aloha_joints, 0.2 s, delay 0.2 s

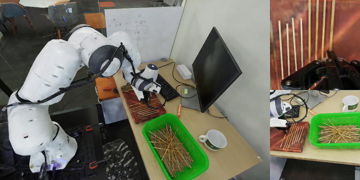R joints 16 42 5 -111 -6 151 20, 556 225 62, -4 1 -100, -7 100 1, 3. Camera 249 -327 875, 25 62 -74, 95 -31 6
[0.279, 0.731, 0.092, -1.942, -0.097, 2.634, 0.341, 0.04]

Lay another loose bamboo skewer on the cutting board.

[0.315, 0.771, 0.061, -1.929, -0.114, 2.695, 0.385, 0.00]
